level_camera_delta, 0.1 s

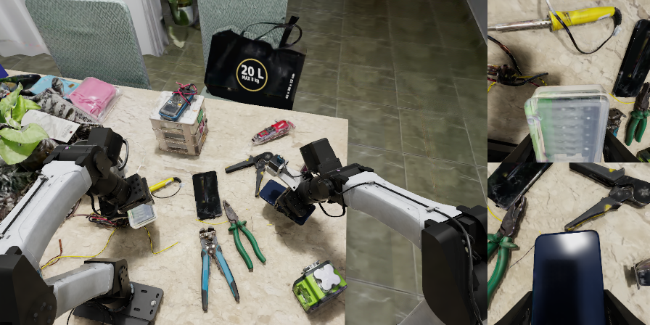R 111 690 398, -42 85 31, 64 4 77, 70. L -261 660 357, 19 97 14, 90 -23 37, 63. Camera 778, 0 80 60, 100 0 0

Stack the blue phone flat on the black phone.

R474503522502520497459 L500500500500500500460
